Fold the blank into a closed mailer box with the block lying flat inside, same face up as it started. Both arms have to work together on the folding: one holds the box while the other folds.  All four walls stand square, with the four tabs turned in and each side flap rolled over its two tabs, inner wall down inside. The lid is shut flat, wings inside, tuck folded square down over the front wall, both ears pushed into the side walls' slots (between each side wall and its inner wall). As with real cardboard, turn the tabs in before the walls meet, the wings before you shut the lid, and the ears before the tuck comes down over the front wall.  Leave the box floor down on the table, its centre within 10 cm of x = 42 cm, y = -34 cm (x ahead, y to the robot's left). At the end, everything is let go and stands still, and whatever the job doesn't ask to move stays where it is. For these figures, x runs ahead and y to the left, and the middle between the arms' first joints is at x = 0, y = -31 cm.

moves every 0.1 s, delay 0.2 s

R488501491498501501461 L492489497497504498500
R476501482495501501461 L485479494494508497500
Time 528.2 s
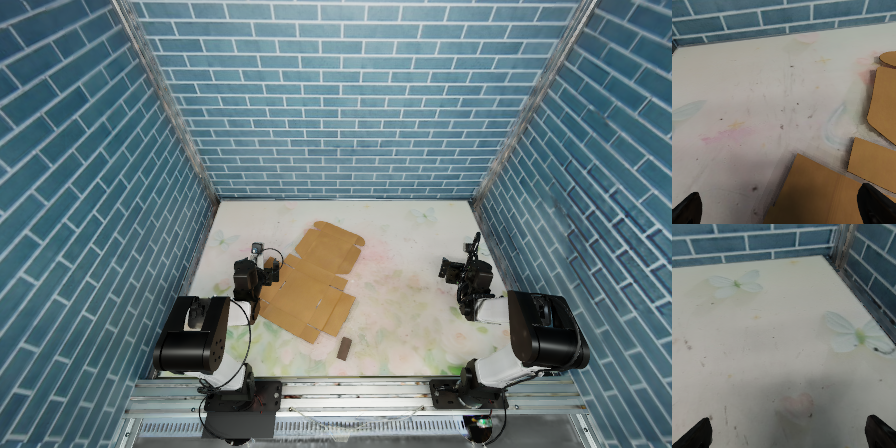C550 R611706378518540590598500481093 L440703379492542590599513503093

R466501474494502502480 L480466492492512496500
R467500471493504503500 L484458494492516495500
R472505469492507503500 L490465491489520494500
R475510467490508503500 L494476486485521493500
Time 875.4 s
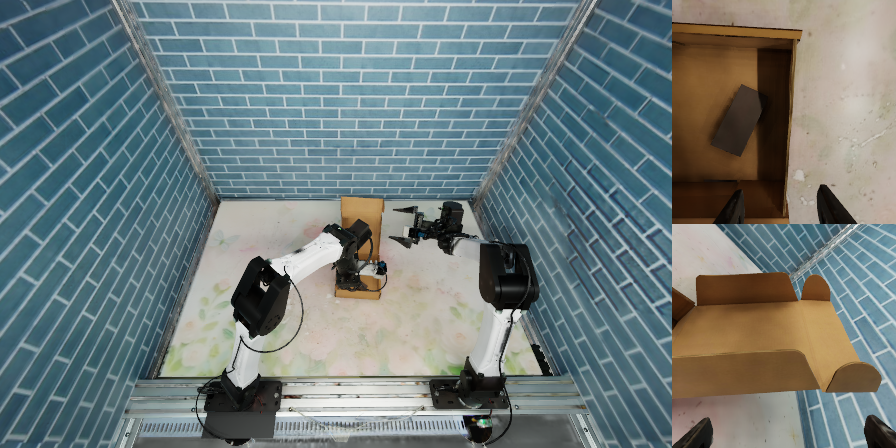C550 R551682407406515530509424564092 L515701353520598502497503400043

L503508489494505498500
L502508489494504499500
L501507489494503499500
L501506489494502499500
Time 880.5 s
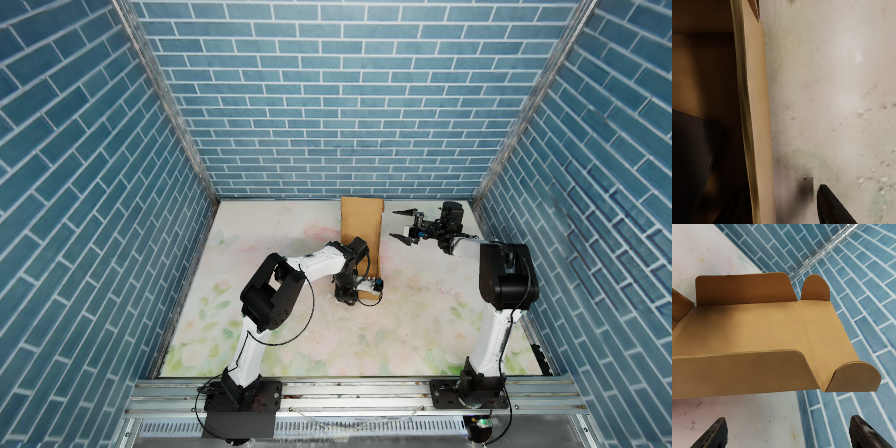C550 R551681407406514531511426567053 L515720349521598495491497400044

R501518516473506512460 L502512500
R502522517471506512476 L502512500
R502522517471506512495 L502512500
R502520517471507512500 L502512500
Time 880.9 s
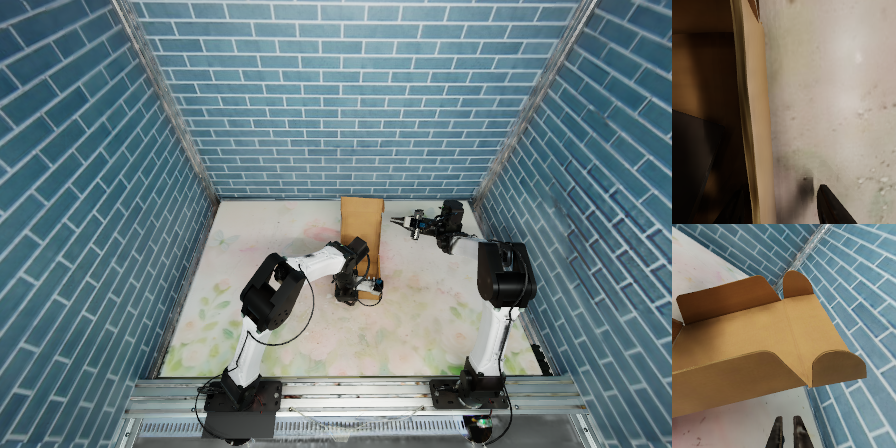C550 R552682410406510532521443579000 L515720349521598495491497400044

R502520517471507512500 L502512500
R502520518472508512500 L502512500
R503521519472508512500 L502512500
R503522519471508512500 L502512500
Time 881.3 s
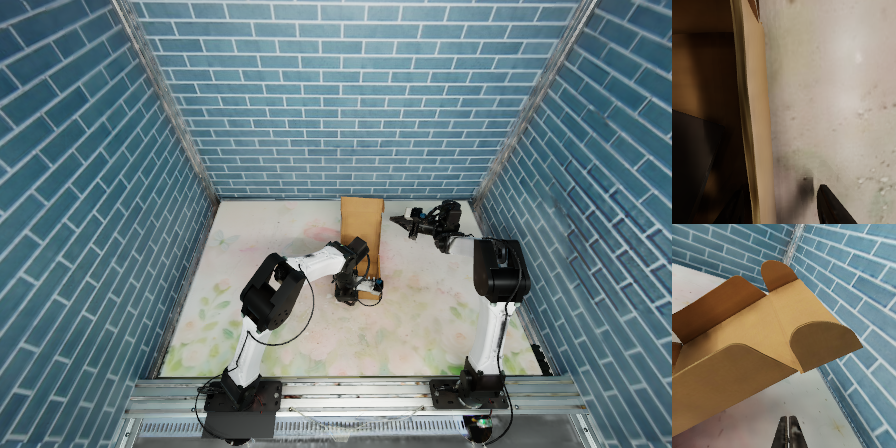C550 R552685413406508534530467590000 L515720349521598495491497400044

R502522519471508512500 L502512500
R502521519471508512500 L502512500
R501522519472508512500 L502512500
R500522519473508511500 L502512500
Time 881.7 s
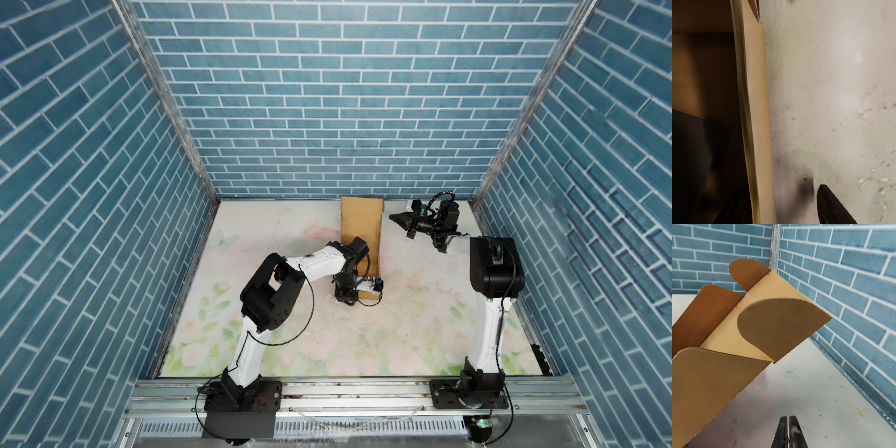C550 R552688417407506537537493593000 L515720349521598495491497400044

R489521519478507509500 L502512500
R479520519483506507500 L502512500
R469518520489504504500 L502512500
R459518519493503502500 L502512500
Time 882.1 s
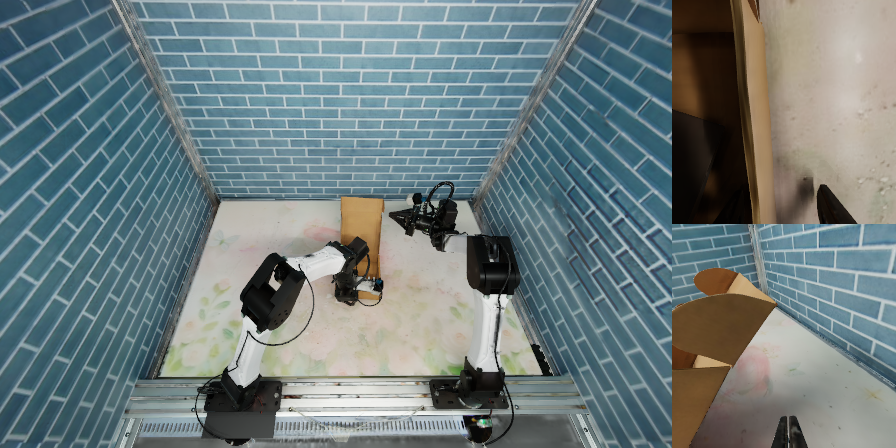C550 R552690421409506542542516589000 L515720349521598495491497400044

R461515515495503501500 L502512500
R468515510495504500500 L502512500
R482511500494504500500 L502512500
R492508493495504500500 L502512500
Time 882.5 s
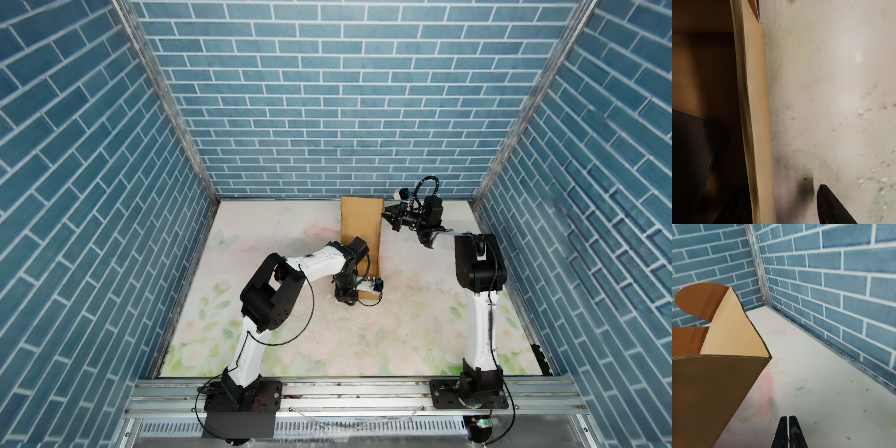C550 R539688424408505540540518590000 L515720349521598495491497400044

R496500483494504498500 L502512500
R496488474495503497500 L502512500
R495473470498502496500 L502512500
R493468469500501495500 L502512500
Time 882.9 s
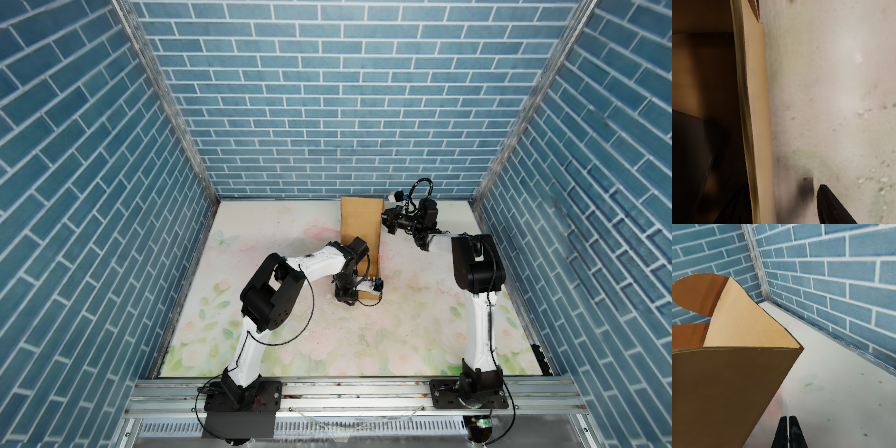C550 R538689418410509542543524587000 L515720349521598496491497400044

R493476467499501494500 L502512500
R494480467499502493500 L500512499
R495487477501502494500 L500512498
R495489478501501495500 L499512497
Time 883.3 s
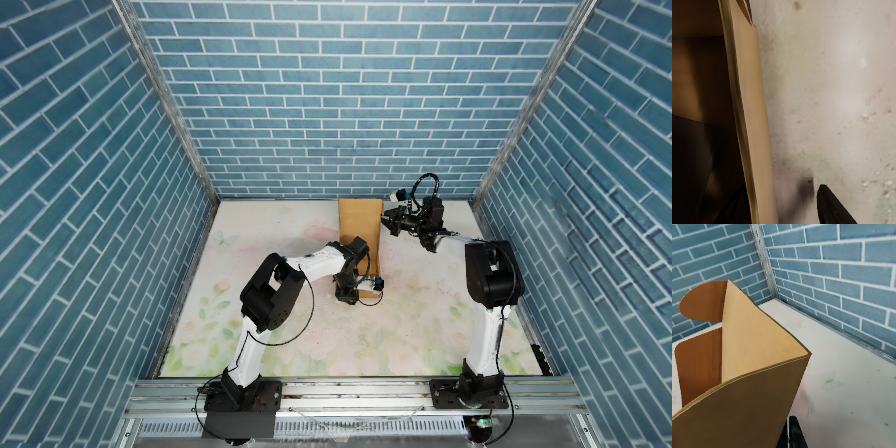C550 R537681409410514542544525586000 L515720350522597497491499400044

R494491479502501495500 L499513497
R494492476501500495500 L499513497
R493492482502500496500 L499513497
R493493485502499497500 L498513496
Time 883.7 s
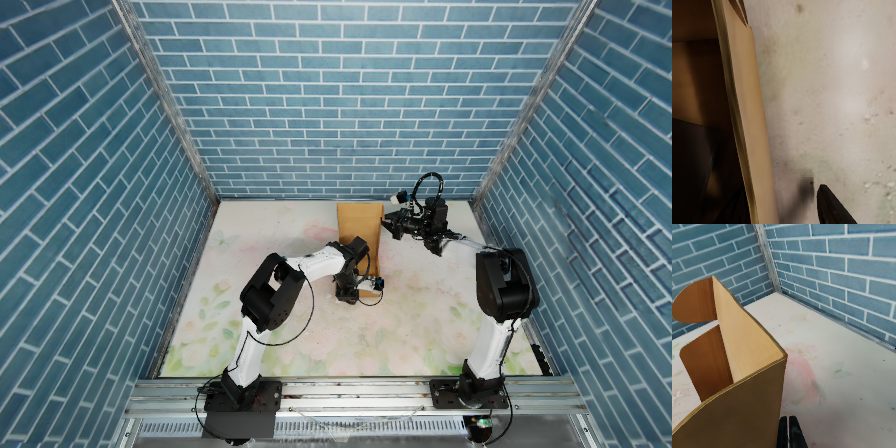C550 R538678402412519543546525585000 L516720350523597497491499400044

R492496485502499497500 L498513496
R492496484502499497500 L498513496
R491496484502499498500 L498513496
R491495485503498498500 L498513496
